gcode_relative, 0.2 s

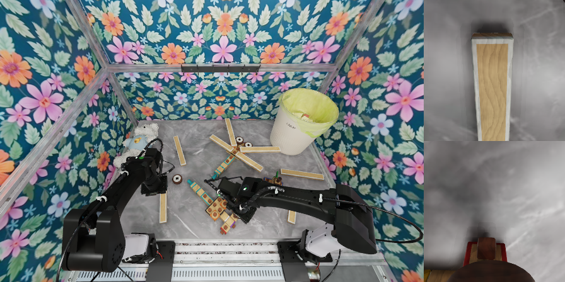R 134 -55 73, -1 0 -100, -65 -76 1, 50. L 220 297 87, 0 0 -100, 16 -99 0, 35. Camera -46 62 799, 62 0 -78, 0 -100 0

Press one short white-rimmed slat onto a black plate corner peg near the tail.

T1 G91 G1 X0.0 Y0.8 Z0.2 A0.0 B0.0 C0.0 S7.6
T2 G91 G1 X4.4 Y-0.3 Z-13.2 A0.0 B-1.4 C0.1 S57.5
